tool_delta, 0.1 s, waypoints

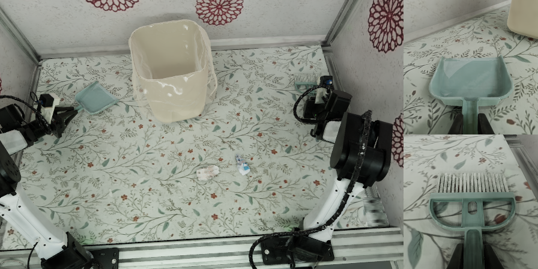R 391 875 556, 2 54 84, 100 0 -3, 18. L -452 847 492, 60 35 72, 76 3 -65, 16. Camera 888, -1 90 43, 100 1 0

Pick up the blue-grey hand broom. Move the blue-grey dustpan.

R502501498499500500482 L488504501501496496484
